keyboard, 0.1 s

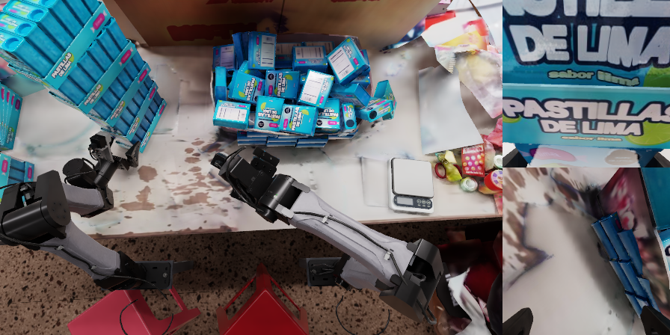R -7 667 213, -15 80 57, 49 -44 75, 92. L -430 785 352, 27 22 94, 96 -1 -28, 92. Camera 844, -1 95 31, 100 1 0

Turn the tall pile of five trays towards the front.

-
